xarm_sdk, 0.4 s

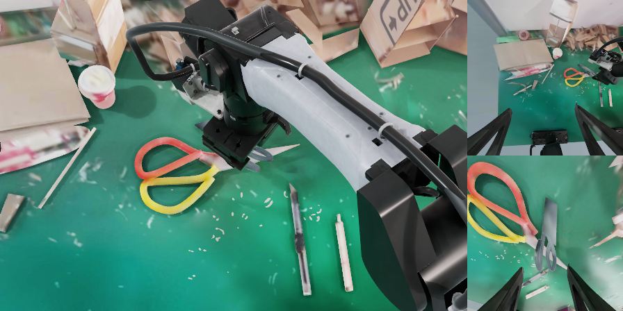R 357 -25 70, 1 0 -100, 75 -66 1, 61. L 270 267 314, 49 -2 -87, -1 -100 1, 92. Camera 53 14 803, 36 -3 -93, -7 -100 0
right.set_servo_cartesian([357.0, -24.6, 70.4, 179.4, -0.3, 48.9])
right.set_gripper_position(566)
left.set_servo_cartesian([270.4, 266.9, 313.5, 179.0, -29.5, 0.1])
left.set_gripper_position(850)

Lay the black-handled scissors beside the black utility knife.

right.set_servo_cartesian([357.0, -26.1, 69.2, 179.8, 0.1, 49.4])
right.set_gripper_position(569)
left.set_servo_cartesian([270.6, 266.9, 313.8, 179.0, -29.6, 0.1])
